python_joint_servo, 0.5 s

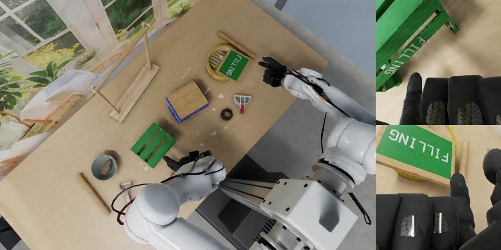R joints -132 -53 114 -122 106 12 -59, 354 -449 168, 95 -31 6, -7 -2 100, 26, tips -6 -134 177, 0 -180 182, 3 -140 115, 13 -136 104, 23 -130 90. L joints -5 -82 56 -113 134 -59 6, 379 116 100, 98 11 -14, -14 -1 -99, 60, tips -45 117 185, -43 198 187, -9 137 114, 2 136 103, 13 133 91. Camera 287 129 1130, 12 -16 -98, -75 -66 1
right.servo_j([-2.296, -0.932, 1.985, -2.138, 1.856, 0.214, -1.031])
right.gripper.move(0.026)
right.move_thumb(-0.006, -0.134, 0.177)
right.move_index(0.000, -0.180, 0.182)
right.move_middle(0.003, -0.140, 0.115)
right.move_ring(0.013, -0.136, 0.104)
right.move_little(0.023, -0.130, 0.090)
left.servo_j([-0.081, -1.431, 0.973, -1.971, 2.343, -1.036, 0.099])
left.gripper.move(0.060)
left.move_thumb(-0.045, 0.117, 0.185)
left.move_index(-0.043, 0.198, 0.187)
left.move_middle(-0.009, 0.137, 0.114)
left.move_ring(0.002, 0.136, 0.103)
left.move_little(0.013, 0.133, 0.091)

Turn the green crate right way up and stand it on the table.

right.gripper.move(0.029)
right.move_thumb(-0.005, -0.135, 0.177)
right.move_index(0.001, -0.179, 0.181)
left.servo_j([-0.107, -1.531, 1.059, -1.884, 2.238, -0.913, 0.052])
left.gripper.move(0.063)
